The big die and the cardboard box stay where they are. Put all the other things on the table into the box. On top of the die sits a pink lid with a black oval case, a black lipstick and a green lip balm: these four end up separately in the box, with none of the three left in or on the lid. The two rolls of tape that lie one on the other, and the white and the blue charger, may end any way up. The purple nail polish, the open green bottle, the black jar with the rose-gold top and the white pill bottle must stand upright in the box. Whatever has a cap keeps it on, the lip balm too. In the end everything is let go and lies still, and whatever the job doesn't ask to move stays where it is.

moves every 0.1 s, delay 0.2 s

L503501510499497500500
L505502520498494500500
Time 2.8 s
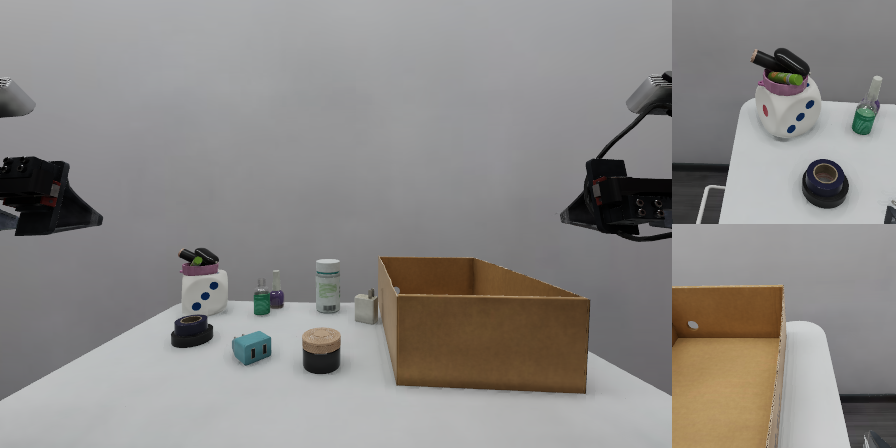C501 R572506326500524597600505499083 L429505328507525597600497493083

L509499540498483499500
L512496555498474499500
L513491564498465497492
L511491564497460495492
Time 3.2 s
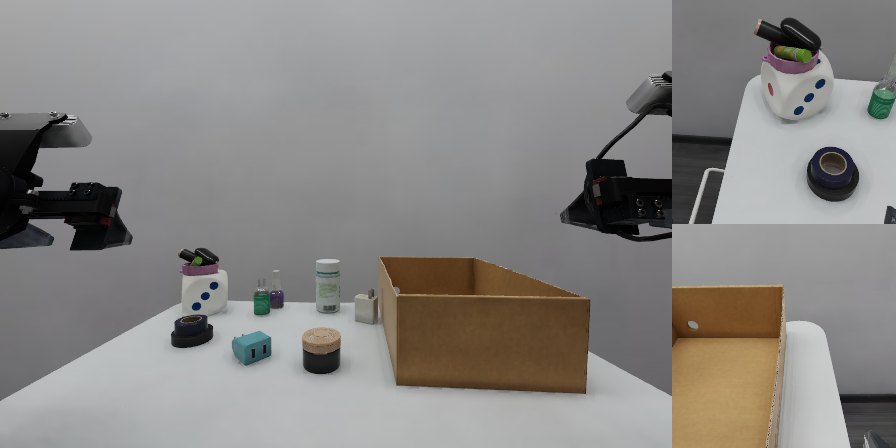C501 R572506326500524597600505499083 L433512340492538592600502508083

L510499558494459493482
L508507551490459494486
L508510549489459493479
L509511550489459493486
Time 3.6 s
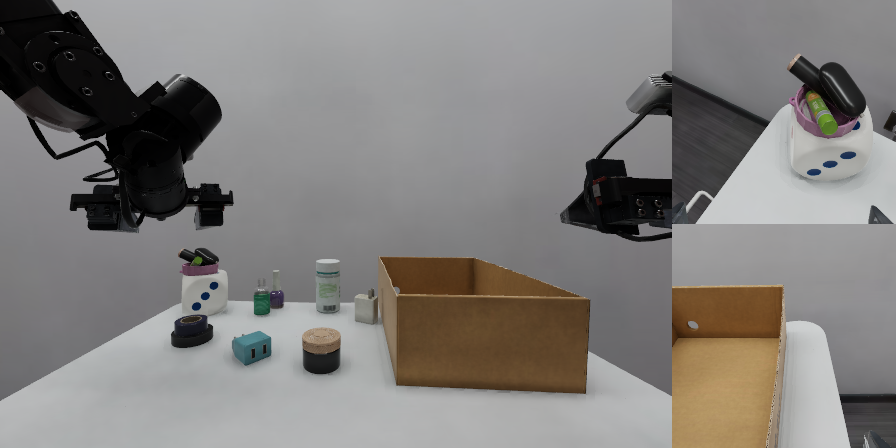C501 R572506326500524597600505499083 L439509366452546575584497555064

L506510543491465494489
L503508534492471496495
L502504523494482497500
L500503511495489499500
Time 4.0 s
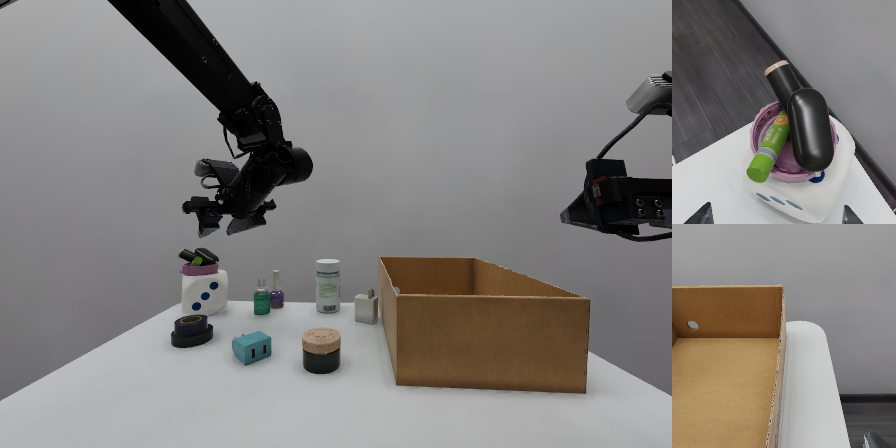C501 R572506326500524597600505499083 L445513389431558544552497586047

L499500502496495500500
L497499497497498501500
L497499496
L498498497
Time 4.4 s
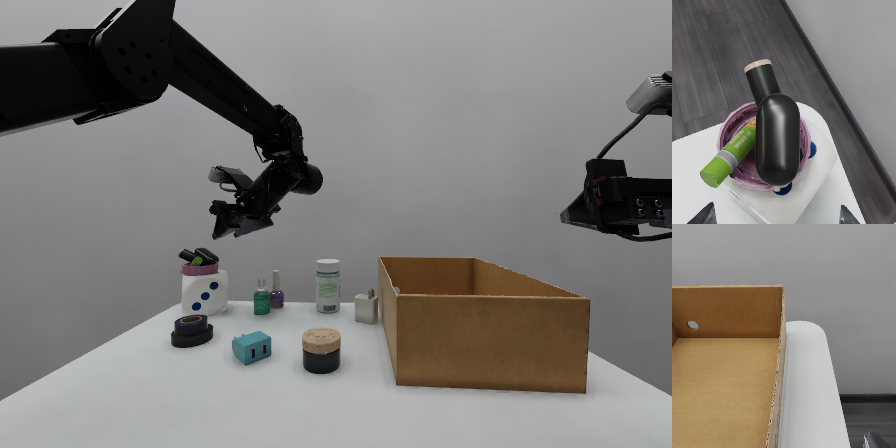C501 R572506326500524597600505499083 L446514392429561535543499590046

L498498497
L498498497
L498498498
L499498499
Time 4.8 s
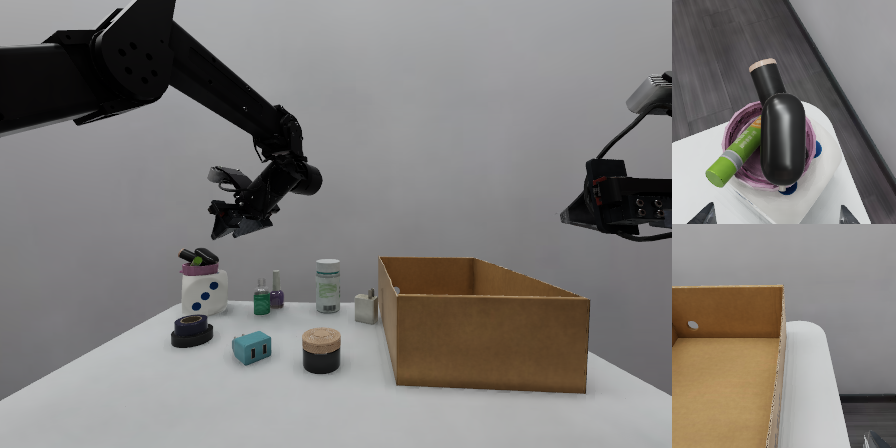C501 R572506326500524597600505499083 L446514392428561535543499590046

L499498499
hold
hold
hold
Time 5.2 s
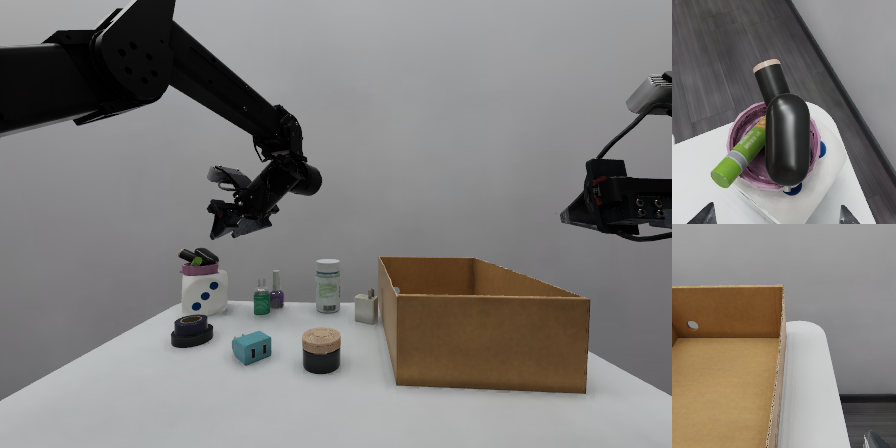C501 R572506326500524597600505499083 L446514391428561534543500590046

L493503505
L486507509
L479512514501499500500
L475513516
L480513514
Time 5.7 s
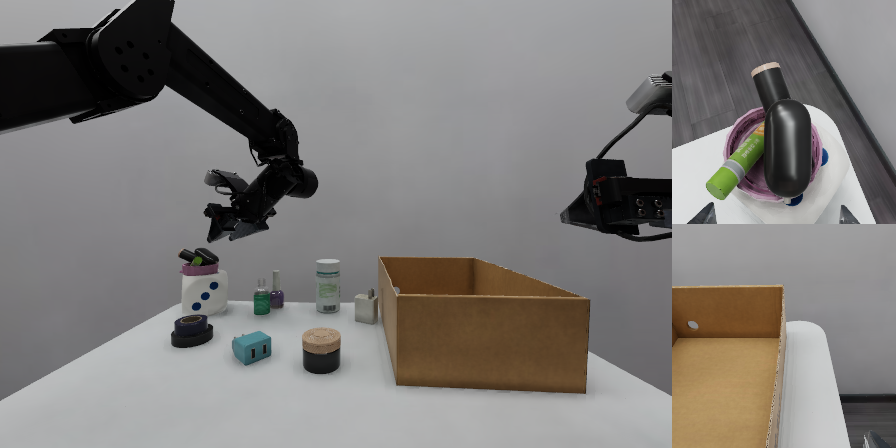C501 R572506326500524597600505499083 L441517393428561533542500591046

L484512512
L491509510
L492508508
L494506506
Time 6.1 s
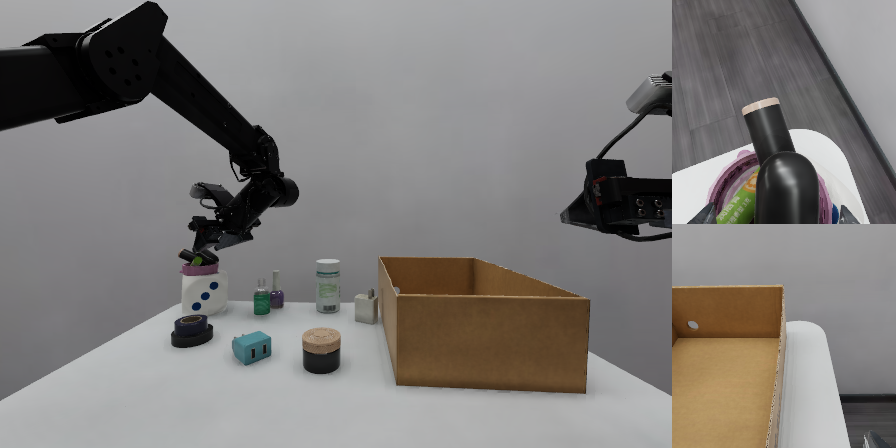C501 R572506326500524597600505499083 L433522397427560533541500591046

L495505505501501500500
L498502504501501500460
L500500503501500500460
L501499502501500500468
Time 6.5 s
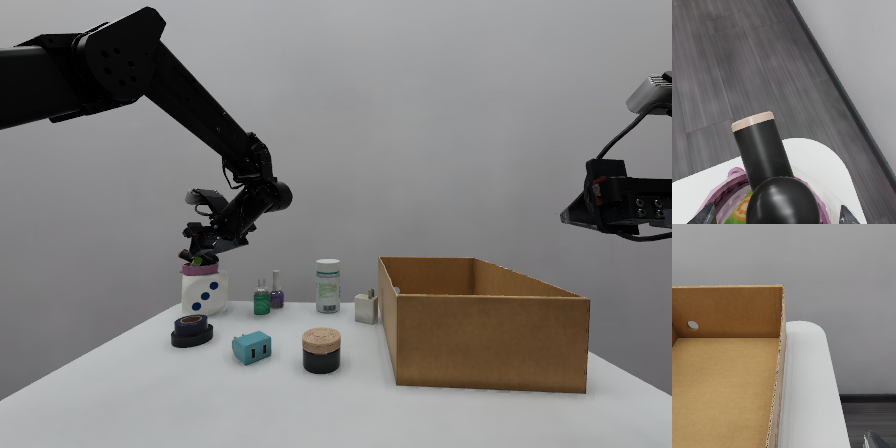C501 R572506326500524597600505499083 L431524398427560533542500591032

L501499502500500500472
L501501501500500500472
L501501501500500500472
L500502500
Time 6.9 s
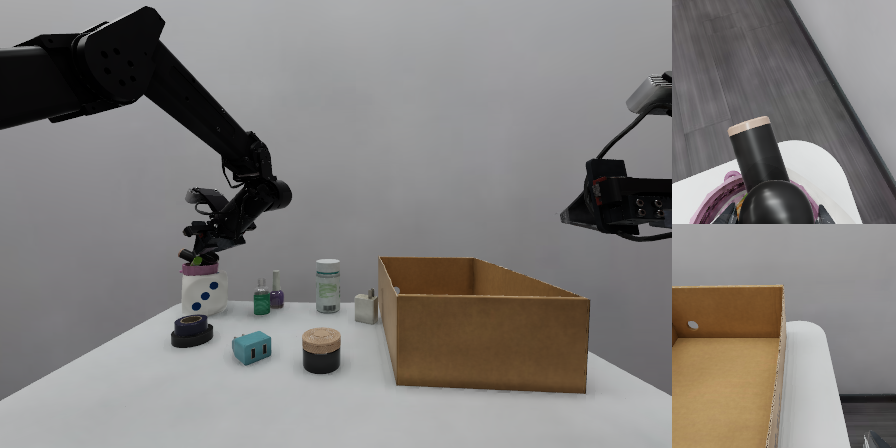C501 R572506326500524597600505499083 L431523399427560534542499591028

hold
L500499500
L500497500
L500498500
L500498500
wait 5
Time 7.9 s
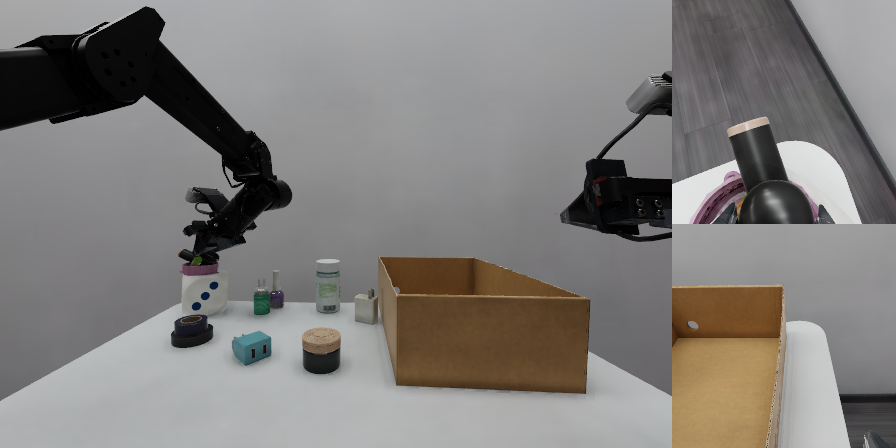C501 R572506326500524597600505499083 L431523399427560533542500591028

L500489500500501500490
L501480500500502500490
L514476496500508499490
L528475492500513498490
L552485488499522496490
L567495484497528495490
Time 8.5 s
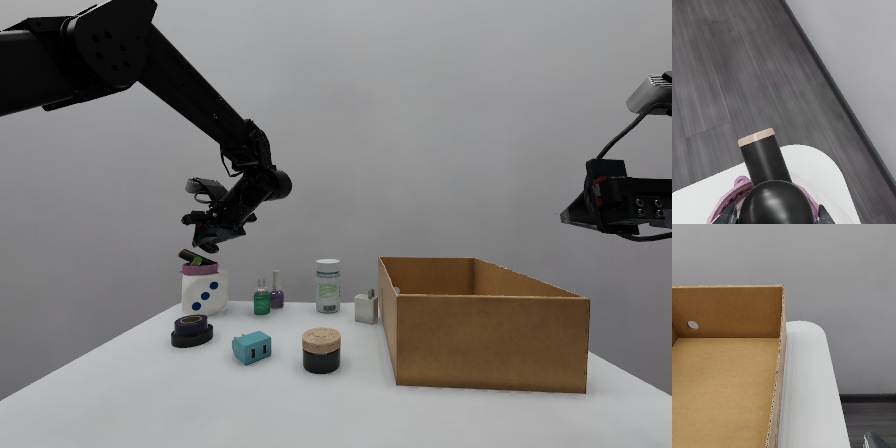C501 R572506326500524597600505499083 L435516397430560538548500588028

L575499483496535494490
L575498484496538494490
L572496486496540494490
L570496486496541495490
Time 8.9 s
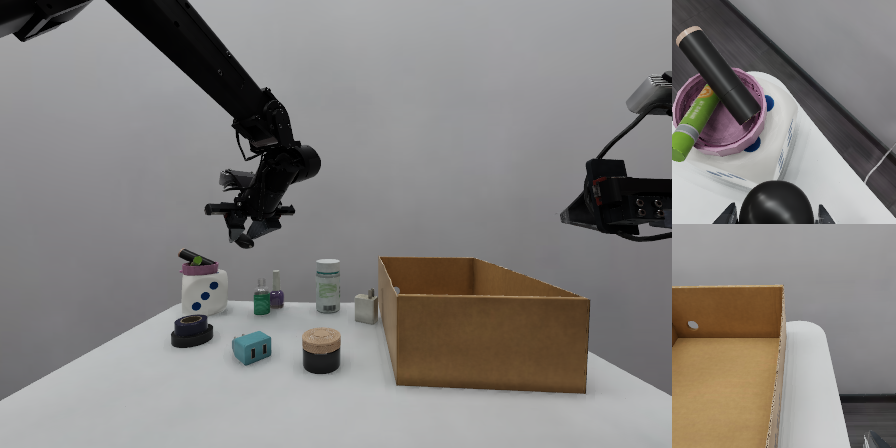C501 R572506326500524597600505499083 L460516389454568558579501562028

L568496485495541496490
L568495484495542497490
L567495482495542498490
L567495481495542499490
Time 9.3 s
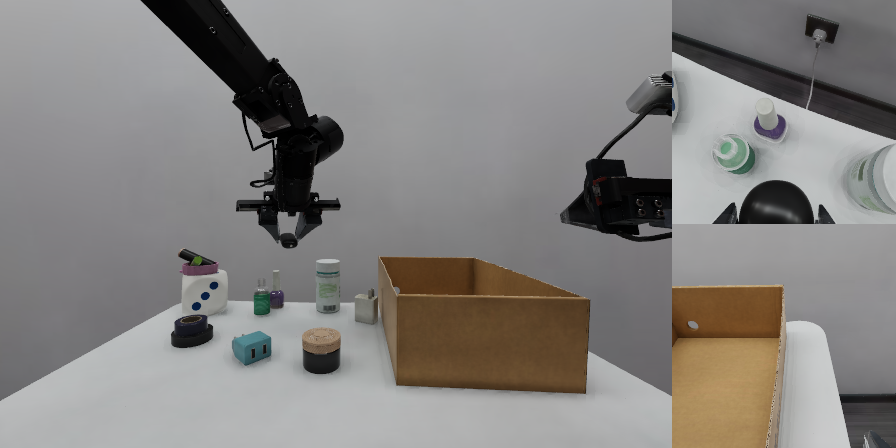C501 R572506326500524597600505499083 L485516382490575566599499517028

L567495480495542500490
L568495480496543501490
L568500476495543503490
L569502473495543504490
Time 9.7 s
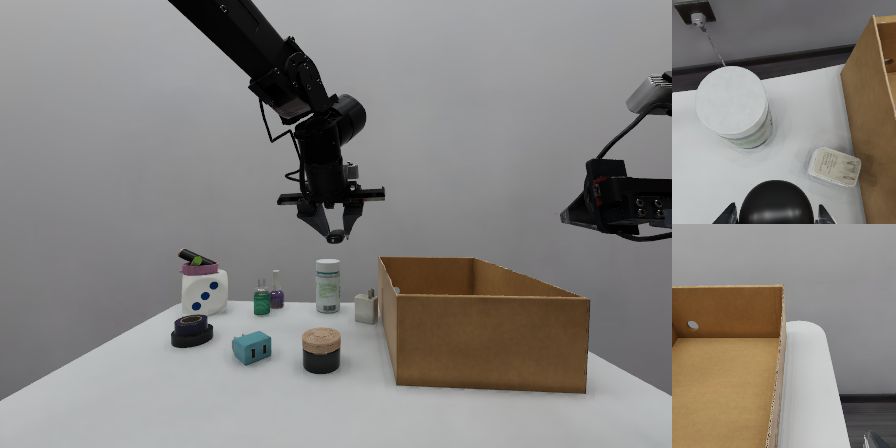C501 R572506326500524597600505499083 L509514376523579557594497466028

L571506471496542504490
L572511469497540504490
L564526472498536503490
L556538474498532503490
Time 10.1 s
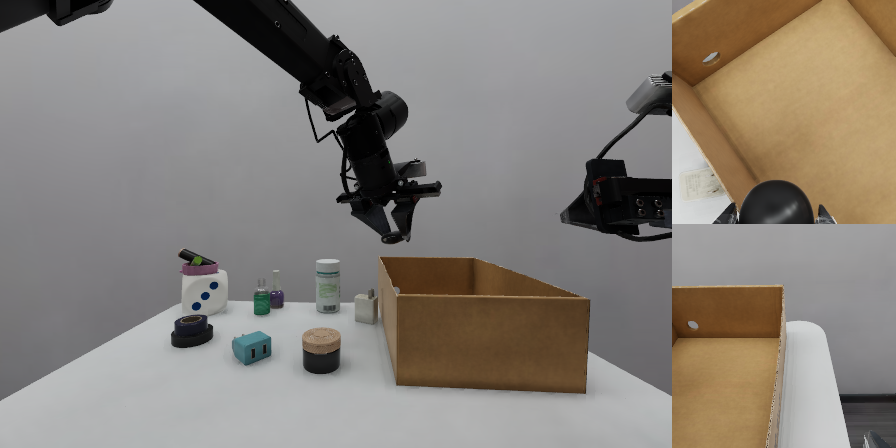C501 R572506326500524597600505499083 L535516367542583536567499425028

L536551484499521502490
L519557490499512501490
L511547497499506499490
L509535501500503497490
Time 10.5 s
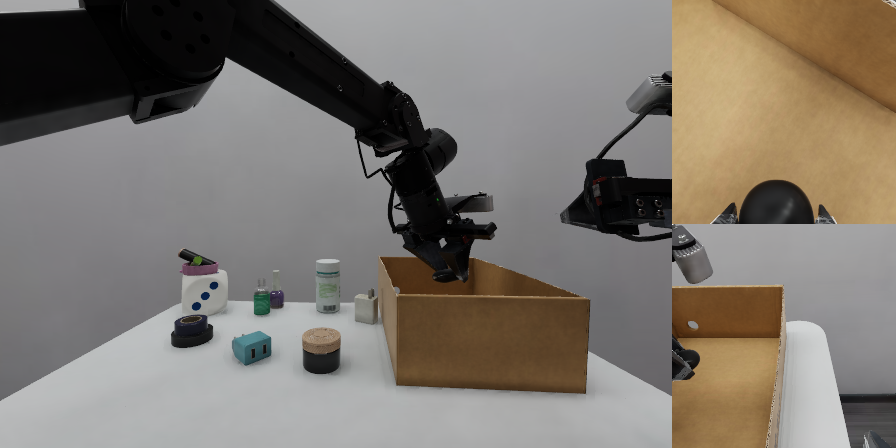C501 R572506326500524597600505499083 L549535360545587521544499410028

L507524501500502497490
L507519502500502497490
L506514501500502497490
L505510501
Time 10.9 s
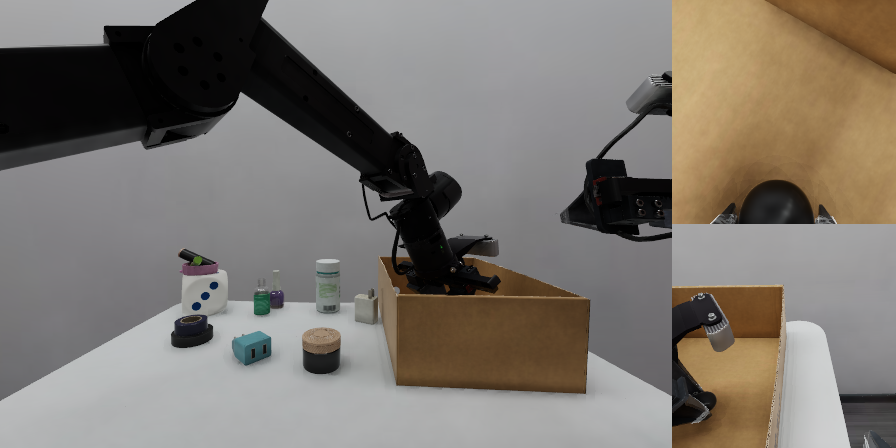C501 R572506326500524597600505499083 L549547360544587520543499410028

L506502501500502497514
L506500500499502498514
L505499499499502498512
L503499498
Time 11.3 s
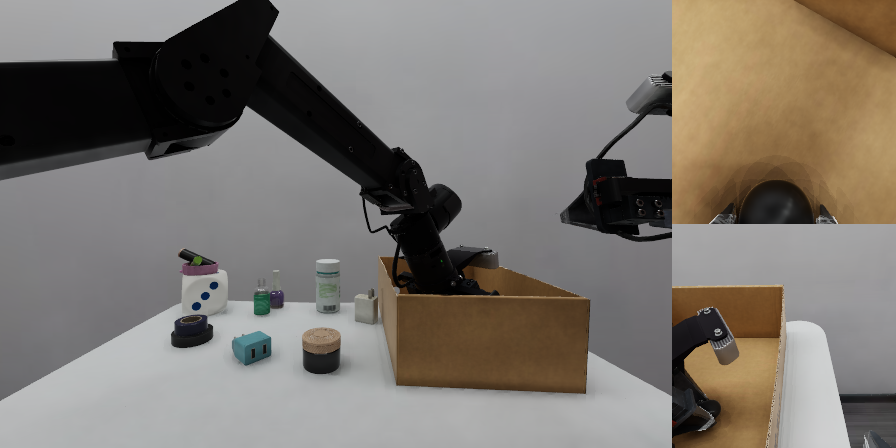C501 R572506326500524597600505499083 L550550361545587520543499410039

L503499497
L503500498
L503498500
L503497500
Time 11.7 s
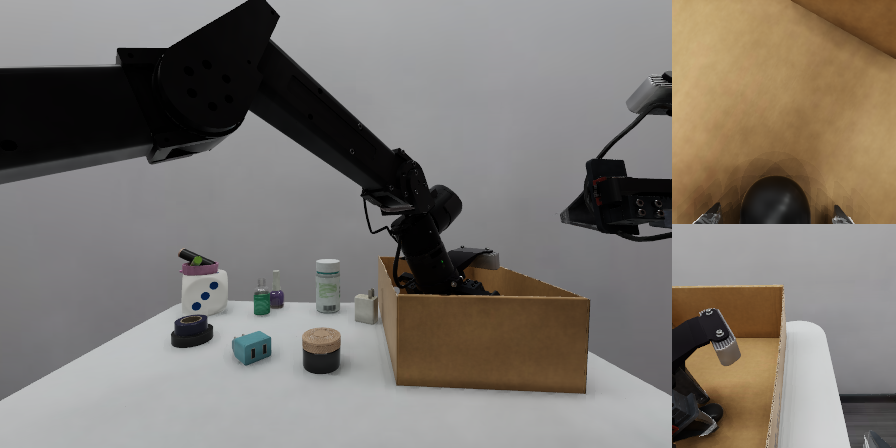C501 R572506326500524597600505499083 L550551360545587518542498409041

L502498500
hold
hold
hold
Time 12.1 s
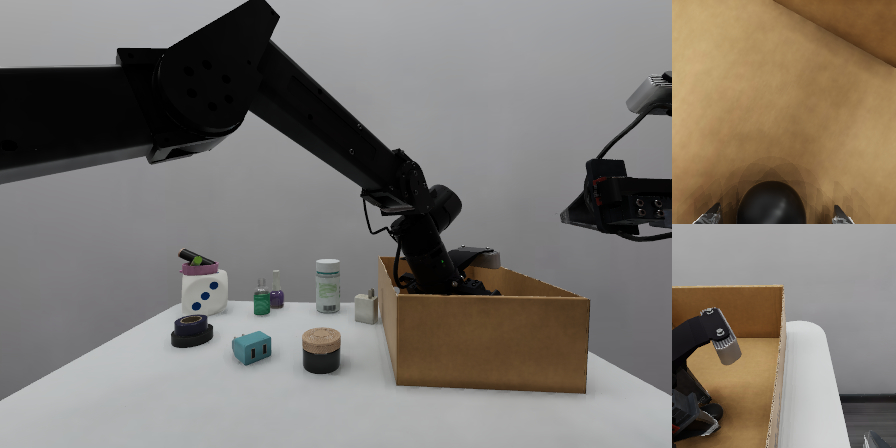C501 R572506326500524597600505499083 L551550360546587518541497409041

L496492501501499502500
L492485502502498504500
L489465503501496503500
L489448504501494501500
L478439507499484499500
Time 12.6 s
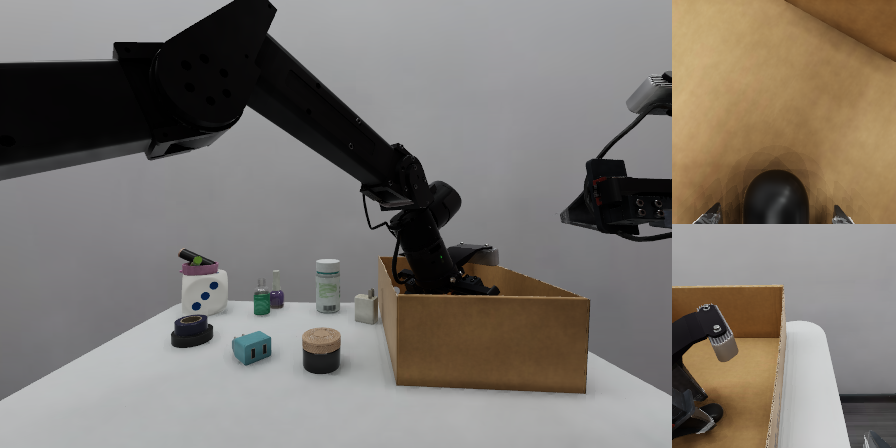C501 R572506326500524597600505499083 L549546360543588519542499409041

L465441511498474498500
L451454515497465497500
L444465518497461496500
L443476521498459494500
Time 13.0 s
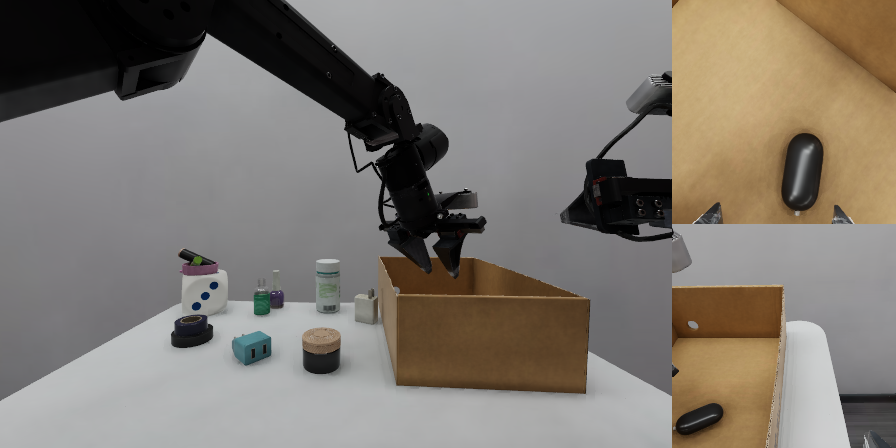C501 R572506326500524597600505499083 L538523363540587529564496423041

L445481521499459493500
L447486520500459493500
L447490519500459494500
L448493518501459494506
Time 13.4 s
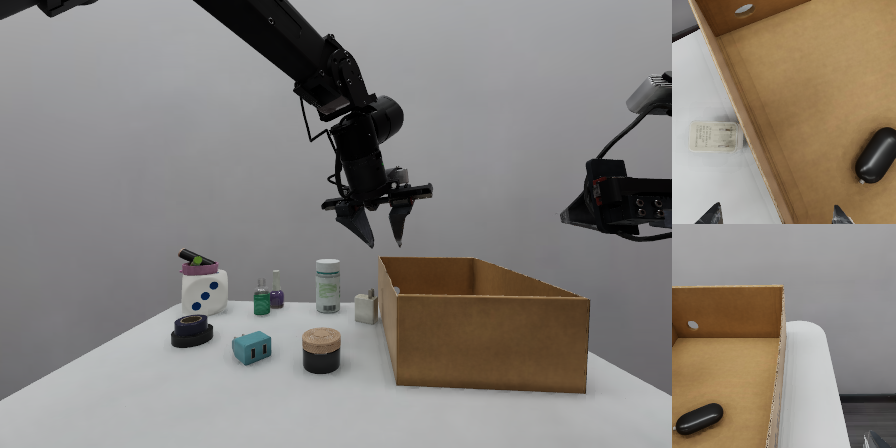C501 R572506326500524597600505499083 L518516369527586544592490463041

L448495517502459494506
L447496517503458494506
L447496517504458494500
L446497517504458495500
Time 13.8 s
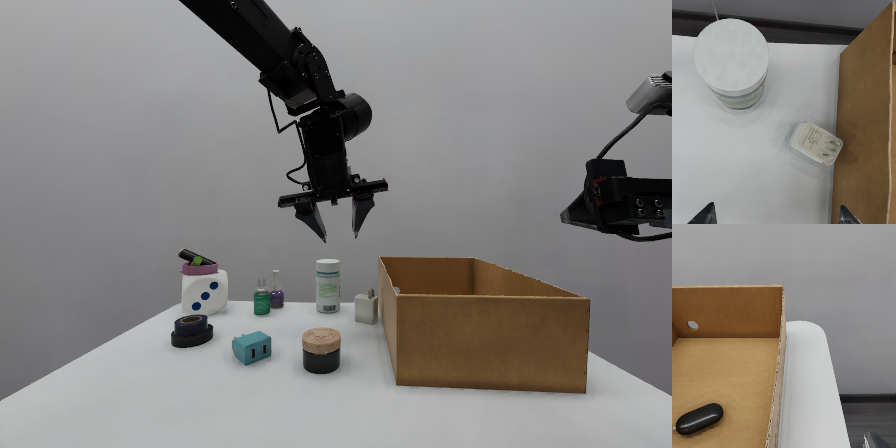C501 R572506326500524597600505499083 L499514375509584554598483510047

L445498515504459497500
L442498514504459498505
L442498514505458498505
L439500514505458499500
